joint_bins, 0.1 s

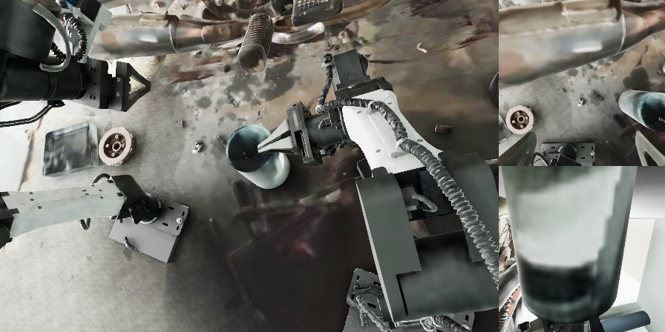R joints 30 101 59 -40 -80 96, 183 9 165, -47 86 -17, -87 -49 -5, 4. L joints -26 65 92 -92 -12 -23, 197 230 315, 46 0 -89, -1 -100 -1, 94. Camera 49 -192 712, 16 37 -92, 33 -90 -30

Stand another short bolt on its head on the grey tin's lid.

128 128 128 128 128 128 60 128 128 128 128 128 128 255
